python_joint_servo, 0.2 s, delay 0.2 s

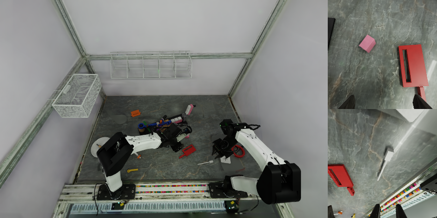R joints 4 73 52 -76 -16 63, 159 -248 114, -15 27 -95, -87 -49 -1, 19. L joints -52 103 62 -13 4 11, 263 -54 78, 31 -51 -80, -89 -46 -5, 71. Camera -114 58 871, 64 -2 -77, -2 -100 1
right.servo_j([0.072, 1.279, 0.909, -1.330, -0.281, 1.096])
right.gripper.move(0.019)
left.servo_j([-0.910, 1.789, 1.090, -0.230, 0.063, 0.191])
left.gripper.move(0.071)

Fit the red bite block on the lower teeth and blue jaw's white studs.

right.servo_j([0.076, 1.280, 0.906, -1.330, -0.277, 1.103])
left.servo_j([-1.012, 1.896, 1.090, -0.047, 0.000, 0.042])
left.gripper.move(0.072)
